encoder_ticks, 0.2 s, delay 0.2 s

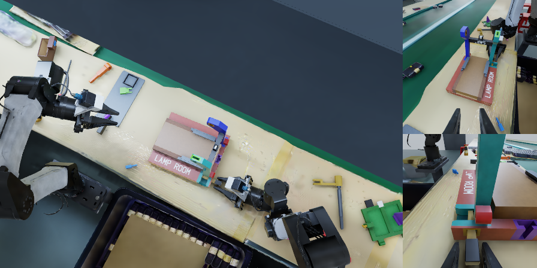R joints 43 126 36 68 -49 -18, 208 -15 19, -8 97 -24, 100 8 0, 28. L joints 24 68 53 -80 66 95, 209 309 215, 34 -84 -41, -93 -37 0, 25. Camera 64 -26 1053, 24 12 -96, 45 -89 0
2537,3482,2453,2821,1487,1848,28,2319,2817,2647,1141,2798,3127,25

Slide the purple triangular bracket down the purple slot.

2447,3381,2377,2743,1408,1786,29,2319,2817,2647,1141,2798,3127,26
